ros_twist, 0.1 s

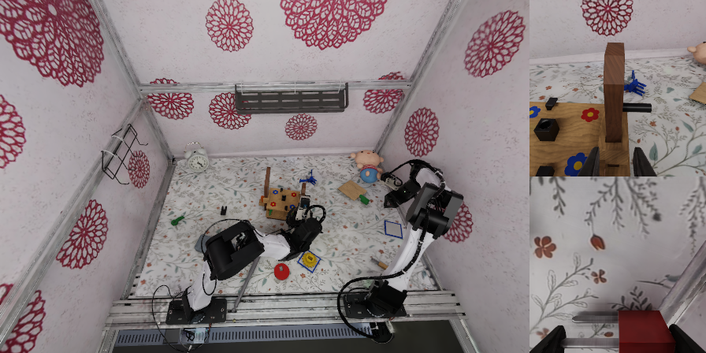R 411 -530 33, 15 8 -99, 46 -89 0, 73. L 341 -92 127, 96 -18 -22, -18 -98 0, 25. Camera -133 65 891, 64 -1 -77, -3 -100 -1

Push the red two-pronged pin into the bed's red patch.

right_twist: {linear: {x: 0.004, y: 0.013, z: 0.093}, angular: {x: 0.01, y: -0.02, z: 0.00}}
right_gripper: {position: 0.032}
left_twist: {linear: {x: -0.044, y: 0.026, z: 0.075}, angular: {x: -0.24, y: 0.04, z: -0.24}}
left_gripper: {position: 0.040}
